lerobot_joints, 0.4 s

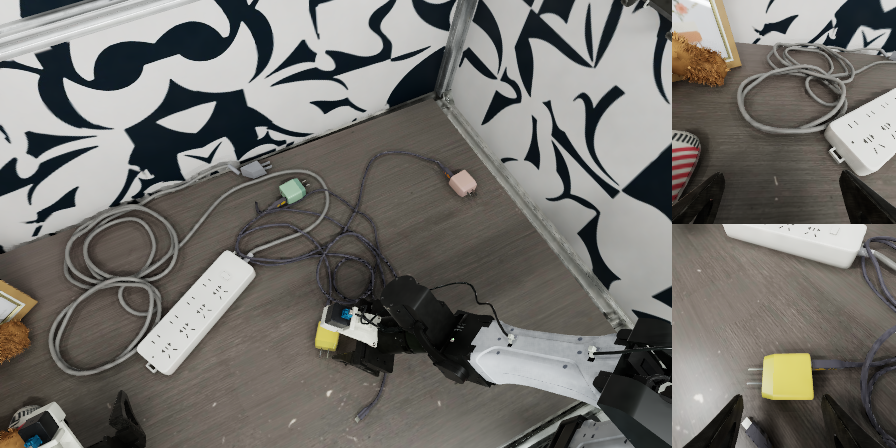R joints 24 94 35 14 -22 -18, 321 -91 35, 43 62 -66, 80 -60 -3, 65. L joints 4 91 21 45 9 -3, 386 307 64, 90 -9 -42, -6 -99 10, 95. Camera 164 -9 776, 43 -20 -88, -45 -89 -1
{"right_j1.pos": 24.3, "right_j2.pos": 93.6, "right_j3.pos": 35.2, "right_j4.pos": 13.6, "right_j5.pos": -22.3, "right_j6.pos": -18.4, "right_grip.pos": 68, "left_j1.pos": 3.7, "left_j2.pos": 91.5, "left_j3.pos": 21.4, "left_j4.pos": 45.4, "left_j5.pos": 8.6, "left_j6.pos": -2.7, "left_grip.pos": 100}

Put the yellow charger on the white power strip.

{"right_j1.pos": 25.0, "right_j2.pos": 98.1, "right_j3.pos": 35.4, "right_j4.pos": 22.4, "right_j5.pos": -22.6, "right_j6.pos": -17.5, "right_grip.pos": 69, "left_j1.pos": 3.7, "left_j2.pos": 91.5, "left_j3.pos": 21.4, "left_j4.pos": 45.4, "left_j5.pos": 8.6, "left_j6.pos": -2.7, "left_grip.pos": 100}
